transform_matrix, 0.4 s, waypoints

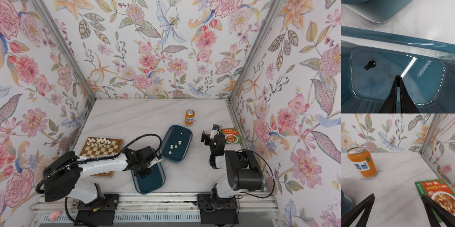R 369 -328 89, 94 -10 -34, -9 -99 3, 95. L 153 63 31, 12 -21 -97, -85 -53 1, 7. Camera -120 -60 882, 63 -1 -77, 0 -100 1
right matrix: 0.342 -0.094 0.935 0.369 0.000 -0.995 -0.101 -0.328 0.940 0.035 -0.340 0.089; gripper: 0.095
left matrix: 0.521 -0.845 0.117 0.153 -0.820 -0.534 -0.206 0.063 0.237 0.011 -0.971 0.031; gripper: 0.007

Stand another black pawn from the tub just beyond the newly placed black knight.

right matrix: 0.341 -0.095 0.935 0.369 -0.001 -0.995 -0.101 -0.328 0.940 0.033 -0.339 0.090
left matrix: 0.500 -0.845 0.187 0.157 -0.789 -0.534 -0.303 0.058 0.356 0.004 -0.934 0.067; gripper: 0.004
